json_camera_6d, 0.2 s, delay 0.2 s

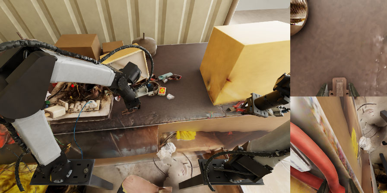R 487 69 634, -12 40 91, -29 86 -42, 28. L -41 43 647, 32 48 81, 38 72 -58, 30. Camera 557, 0 -62 -78
{"right": {"position": [0.487, 0.069, 0.634], "rotation": [0.949, 0.315, -0.013, -0.291, 0.861, -0.416], "gripper": 0.028}, "left": {"position": [-0.041, 0.043, 0.647], "rotation": [0.869, -0.493, -0.049, 0.378, 0.723, -0.579], "gripper": 0.030}}

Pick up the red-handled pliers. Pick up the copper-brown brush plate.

{"right": {"position": [0.489, 0.067, 0.637], "rotation": [0.957, 0.289, -0.011, -0.268, 0.874, -0.406], "gripper": 0.027}, "left": {"position": [-0.045, 0.050, 0.649], "rotation": [0.867, -0.497, -0.029, 0.391, 0.716, -0.579], "gripper": 0.030}}
